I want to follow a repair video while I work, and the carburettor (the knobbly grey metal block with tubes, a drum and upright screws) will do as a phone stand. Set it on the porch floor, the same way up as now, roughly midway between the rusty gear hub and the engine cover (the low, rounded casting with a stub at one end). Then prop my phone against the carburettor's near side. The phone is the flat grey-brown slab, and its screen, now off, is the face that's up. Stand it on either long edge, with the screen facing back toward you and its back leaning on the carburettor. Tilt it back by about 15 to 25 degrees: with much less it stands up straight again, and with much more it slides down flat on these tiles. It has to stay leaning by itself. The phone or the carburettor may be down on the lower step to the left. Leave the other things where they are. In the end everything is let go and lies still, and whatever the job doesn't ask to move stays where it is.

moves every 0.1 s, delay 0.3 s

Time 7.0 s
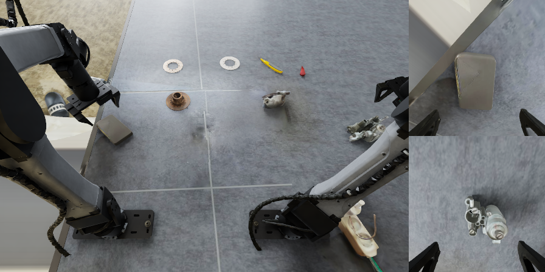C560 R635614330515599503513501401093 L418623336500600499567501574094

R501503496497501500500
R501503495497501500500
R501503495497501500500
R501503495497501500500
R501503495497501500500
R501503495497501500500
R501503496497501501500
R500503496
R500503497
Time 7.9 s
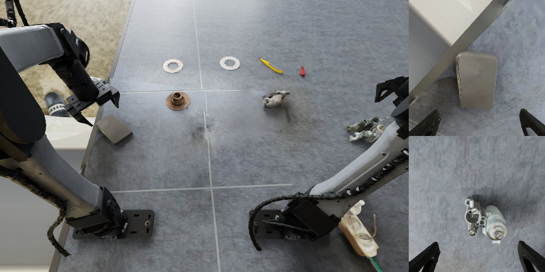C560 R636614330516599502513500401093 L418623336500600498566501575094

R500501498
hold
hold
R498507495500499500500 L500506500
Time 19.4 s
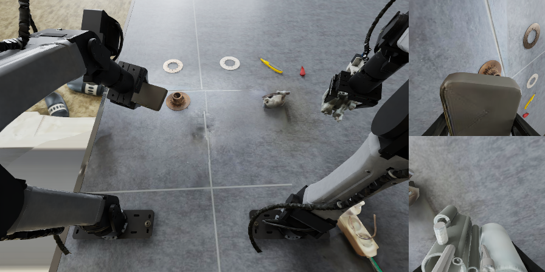C560 R597612339506599514595499468069 L452607344518588543532453582069

R462499508500480501490 L506496511506502498490
R460500508499479501490 L506496511506502498490
R466500506499483501490 L506496510506502498490
R462500507499481501490 L505496510506502498490
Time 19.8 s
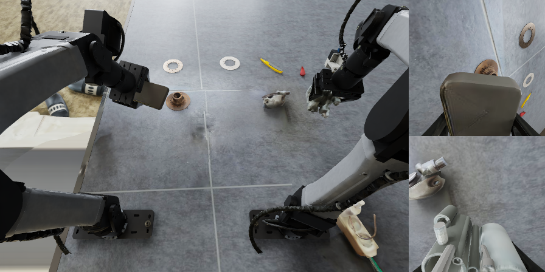C560 R587612342503599515599499486069 L453607345518588545532452582069

R461500507499480501490 L505496511506502498490
R468500505499483501490 L505496511506502498490
R463500507499481502490 L505496510506502498490
R461500508498479502490 L505496511506502498490
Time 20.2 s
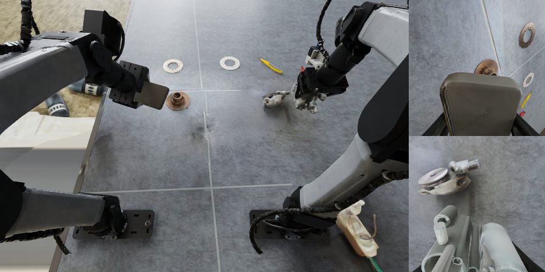C560 R577612346501599516600498504069 L453607345518588545532452582069

R467500507498483501490 L505496511506502498490
R461501510498480502490 L505496511506502498490
R460505511498479502490 L505496510506502498490
R467507509497483502490 L505496511506502498490
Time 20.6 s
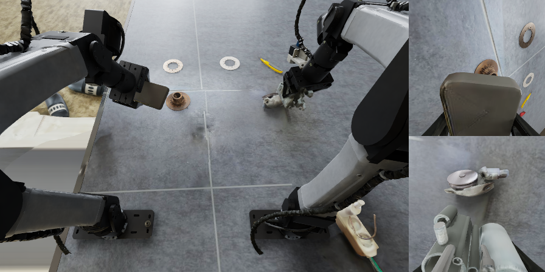C560 R566611348498599516597498524069 L453607345518588545532452582069

R463509510496480502490 L505497509506501498490
R461510510496478501490 L505497508505501498490
R456510512496474501490 L504497508505501498490
R452512512496472501490 L504497507505501498490
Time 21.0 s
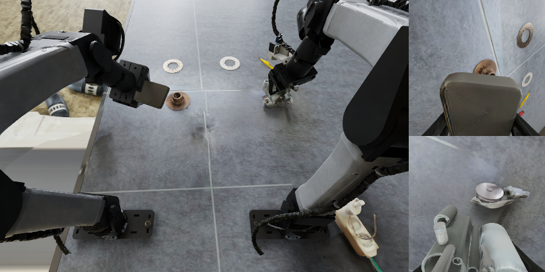C560 R557610351495598517591498541069 L453606346518587546532451581069

R452513511496472502490 L504497507505502498490
R453513510496472501490 L504497507504501498490
R454513508496472501490 L504496507504501498490
R453513508495471501490 L504497507504501498490
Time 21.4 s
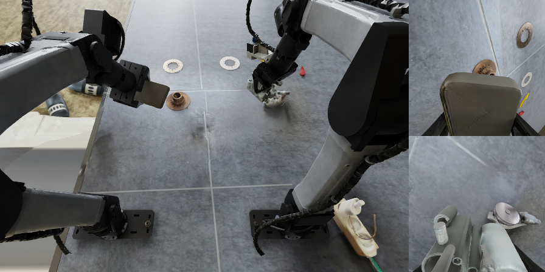C560 R544612356492599515578497563069 L453606346519587546532450581069

R454514507495471501490 L504496507504501498490
R455516506495471501490 L504496507504501499490
R462526502494471501490 L504497507504501499490
R469535499494471501490 L504496507505501499490
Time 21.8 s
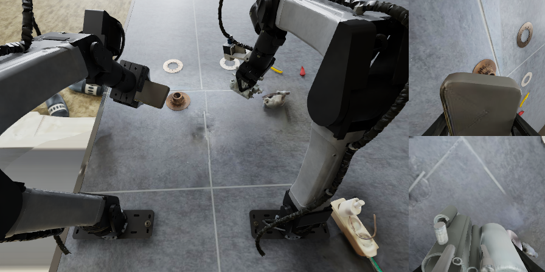C560 R531613362489599513558496582069 L453607346519587546532450581069

R480543496493473501490 L503496507505501498490
R488544495494477501490 L503496507504501498490
R491542495496480501490 L503496507504501498490
R492532493495486501490 L503497507504501499490
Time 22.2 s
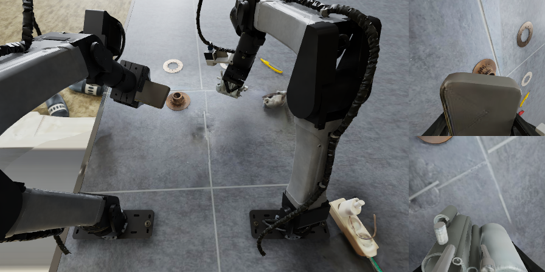C560 R522620364486599508534497594069 L454607346519587546532450581069

R493530493495489501490 L503497507504501499490
R492528494495490502490 L503496507504501499490
R493528492494491502490 L503496507504501498490
R493529490493494502490 L503497507504501498490
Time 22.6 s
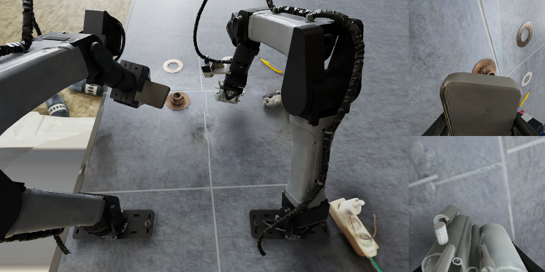C560 R522626365486599507520496598069 L454606346519587546532450581069

R494529489493496501490 L503497507504501499490
R495528489493497501490 L503497507504501499490
R495527490493498501490 L502497507504501499490
R494527490493498501490 L503497508504501499490
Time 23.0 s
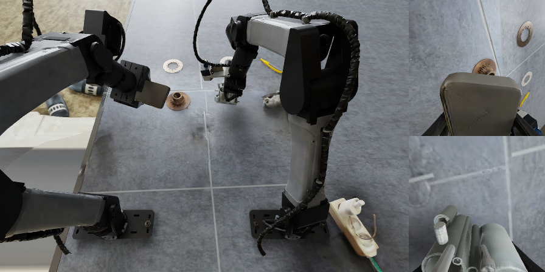C560 R521630365485599507514495599069 L454606346519587546532450581069

R495526489493498501490 L503496508504501499490
R495524488492498501490 L502497507504501499490
R495521488492498501490 L503496507504501498490
R495519489492499501490 L503496508504501499490
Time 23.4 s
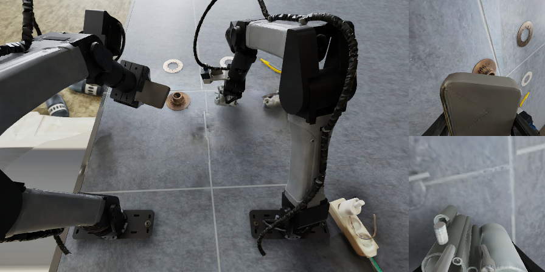C560 R521633366485599507514495599069 L454606346519587546532450581069

R495517489492499501490 L503497507504501499490
R495517489493499501490 L502497508504501499490
R495516489493499501490 L503497507504501499490
R495516489493499501490 L503496508504501499490
